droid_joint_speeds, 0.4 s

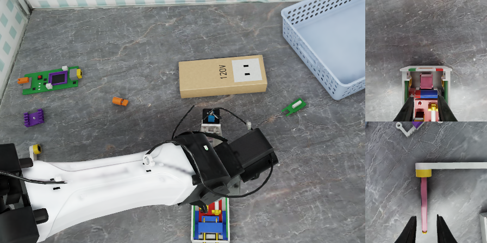R joints -10 95 53 -29 5 26, 333 -378 43, 28 -15 -95, -59 -81 -5, 27. L joints -61 103 68 -43 -22 -58, 230 22 69, 41 3 -91, 1 -100 -3, 31. Camera -1 5 713, 47 11 -88, 6 -99 -9

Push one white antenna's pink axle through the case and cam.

[-0.02, 0.09, -0.03, 0.15, -0.02, -0.01, 0.70, 0.00, 0.00, 0.00, 0.00, 0.00, 0.00, 0.65]
